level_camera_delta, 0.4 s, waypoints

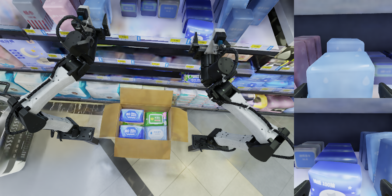R 249 471 470, 7 -18 98, 100 -1 -7, 93. L -213 469 569, 6 -18 98, 100 1 -6, 93. Camera 966, 1 92 39, 100 -2 0

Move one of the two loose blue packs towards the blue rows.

R500500500500500500501 L501502515500500500501
